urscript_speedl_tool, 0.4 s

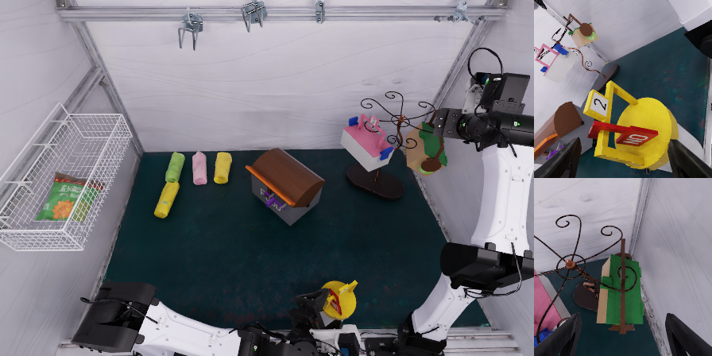R 485 462 580, 24 58 78, 96 -4 -27, 79. L 144 687 197, 70 25 67, 36 69 -63, 80. Camera 875, 0 76 65, 100 0 0

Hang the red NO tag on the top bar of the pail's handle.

speedl(in_tool([0.001, 0.000, 0.000, 0.00, 0.01, 0.00]), a=5) # right
rq_move(34) # right
speedl(in_tool([-0.058, -0.062, -0.036, -0.12, -0.16, -0.19]), a=5) # left
rq_move(32) # left
